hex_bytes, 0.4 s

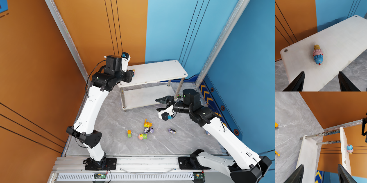R 114 562 369, -86 37 36, -18 -87 46, 59. L -60 456 534, 34 50 79, 92 0 -40, 60. Camera 897, -1 77 64, 100 1 0

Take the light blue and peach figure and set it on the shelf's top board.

80080080080080080060B802804800802803803605
